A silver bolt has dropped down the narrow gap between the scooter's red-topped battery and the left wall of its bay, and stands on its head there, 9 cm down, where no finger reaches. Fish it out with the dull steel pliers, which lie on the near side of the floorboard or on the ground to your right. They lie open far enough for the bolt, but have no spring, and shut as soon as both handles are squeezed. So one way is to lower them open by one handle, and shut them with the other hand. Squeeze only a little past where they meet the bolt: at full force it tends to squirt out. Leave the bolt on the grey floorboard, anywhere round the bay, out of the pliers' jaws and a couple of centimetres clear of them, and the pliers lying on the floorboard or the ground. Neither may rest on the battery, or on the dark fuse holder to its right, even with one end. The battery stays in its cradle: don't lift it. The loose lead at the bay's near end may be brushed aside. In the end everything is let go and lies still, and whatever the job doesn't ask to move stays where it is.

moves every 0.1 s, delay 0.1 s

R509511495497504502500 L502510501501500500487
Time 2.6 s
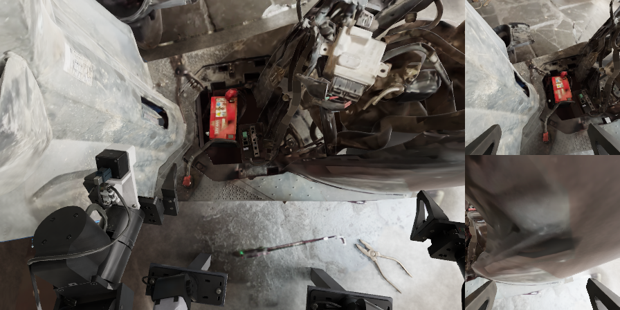C580 R582621256510553584599503487092 L458617268508555583599503488092

R518523490495509504500 L504521501501499500487
R524532486493512506500 L505527502502498500494
R524535483492513507500 L506523504506498500488
R522532482494513507500 L504517506509497500488
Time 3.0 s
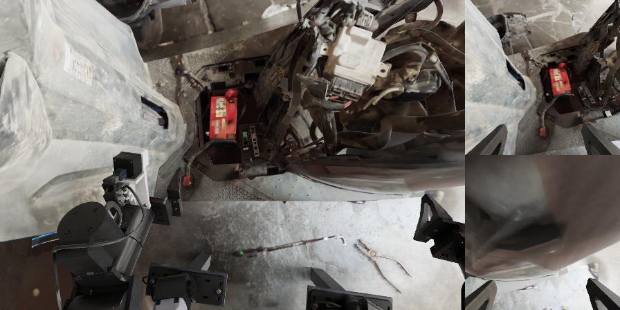C580 R590630253517559579597505475092 L460629267510559580599502487074

R520531482494512508500 L503514507510496500493
R519533481494513509500 L503514509510496499487
R518531481495513509500 L504514510510495499487
R515531483495512510500 L503513509510495499494
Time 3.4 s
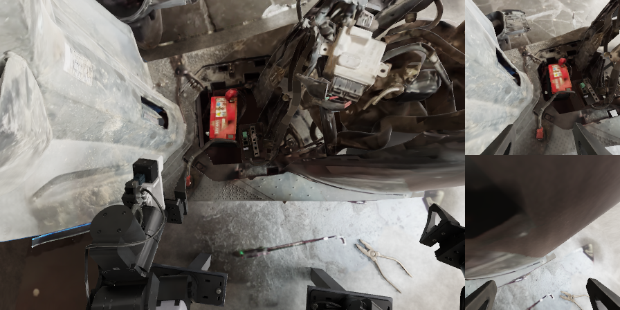C580 R598640246525566571591509460092 L462639267509557581599502488055

R516532483496513510500 L503513509510495499487
R516533484496514511500 L502514509511495499487
R515530485497513510500 L502512509510495499493
R517529487498513510500 L503513509510495499488
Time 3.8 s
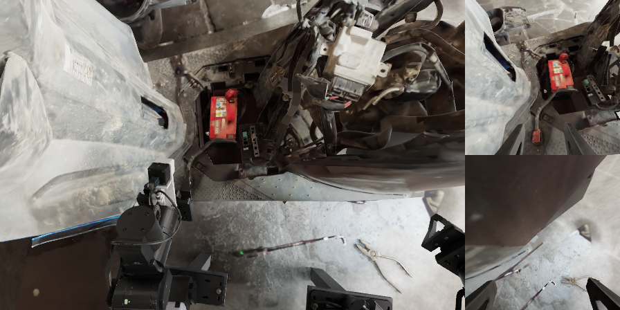C580 R604652239527574562583515446092 L464650267507556582599502490043

R519529487498514509500 L503512510511495499488
R518527489499513508500 L503511510511496498494
R518529490499513509500 L502512510511495498487
R520530489499514509500 L503511511512495498487
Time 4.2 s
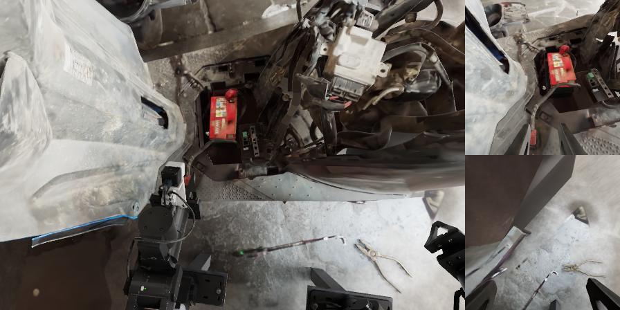C580 R610662234528579554572519434092 L465660268506554584600503491025

R519529490499513508500 L504510510511496498493
R519531491499514508500 L504511511511495498489
R520531491499514508500 L504512511511495498489
R521531491499515507500 L504513511510495498500
